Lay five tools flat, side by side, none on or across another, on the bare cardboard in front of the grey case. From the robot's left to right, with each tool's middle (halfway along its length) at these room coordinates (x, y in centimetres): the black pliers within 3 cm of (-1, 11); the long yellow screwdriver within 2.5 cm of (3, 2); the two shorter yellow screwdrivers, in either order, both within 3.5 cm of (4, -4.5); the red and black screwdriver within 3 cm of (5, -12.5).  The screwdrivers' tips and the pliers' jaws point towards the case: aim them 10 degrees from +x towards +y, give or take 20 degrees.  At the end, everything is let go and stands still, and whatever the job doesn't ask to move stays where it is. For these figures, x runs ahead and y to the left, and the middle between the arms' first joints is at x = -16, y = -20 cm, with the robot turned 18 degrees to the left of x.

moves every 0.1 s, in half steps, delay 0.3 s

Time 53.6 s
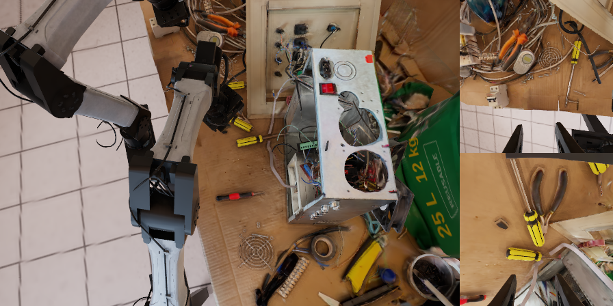C569 R501679348537592512564466569041 L473645392525591532526526407035

R491526510481476520500
R491530496483482519500
R491534488486486517500
R493534488488488516500
R495534495491490514500
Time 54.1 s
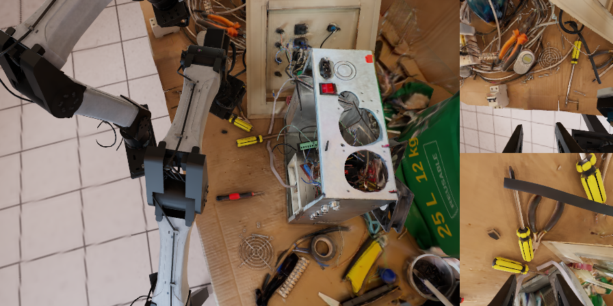C569 R501681353531595509554475580041 L473645392525591532526526407035

R497534497492492515500
R498534500492492515500
R498530500494494515500
R497524497495494513500
R493520494495496513500
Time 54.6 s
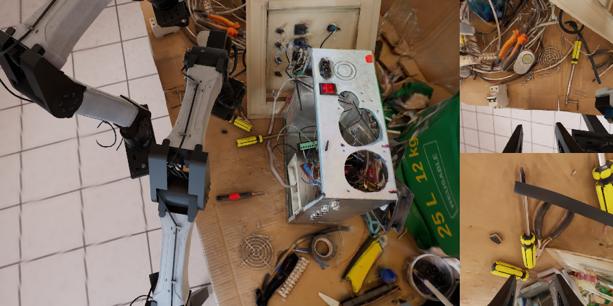C569 R501685353528596506551480584041 L473645392525591532526526407035

R493516494495496513500
R493516494495498513500
R492516492495498513500
R492516490495498513500
R494514490495498511500
